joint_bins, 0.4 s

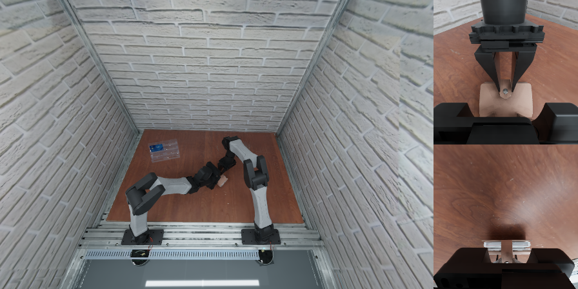R joints 19 131 108 -75 -15 66, 344 -96 67, -20 20 -96, -73 -68 2, 18. L joints -50 111 58 16 -3 -2, 307 -57 29, 54 -58 -61, -73 -68 0, 44. Camera -118 -52 935, 62 -2 -78, -1 -100 2

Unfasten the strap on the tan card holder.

128 127 127 128 127 128 16 128 129 128 130 129 129 154
